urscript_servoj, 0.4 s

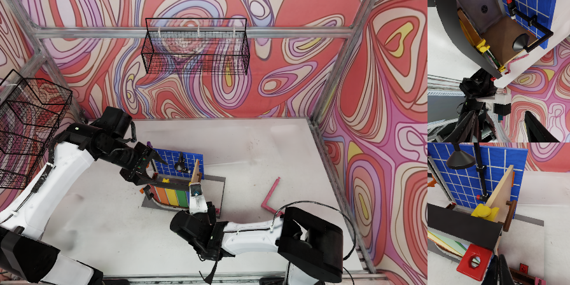R joints 70 93 44 6 52 37, 252 -5 117, 90 15 -42, 16 -99 -2, 0. L joints -20 88 94 -76 35 -74, 268 101 270, 6 -63 -77, 73 -50 47, 54. Camera -120 -59 872, 64 -1 -77, -1 -100 0
servoj([1.2290, 1.6307, 0.7634, 0.1074, 0.9052, 0.6535]) # right
rq_move(255) # right
servoj([-0.3532, 1.5427, 1.6319, -1.3281, 0.6130, -1.2884]) # left
rq_move(94) # left

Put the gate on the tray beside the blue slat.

servoj([1.2296, 1.6331, 0.7636, 0.1015, 0.9157, 0.6546]) # right
rq_move(95) # left
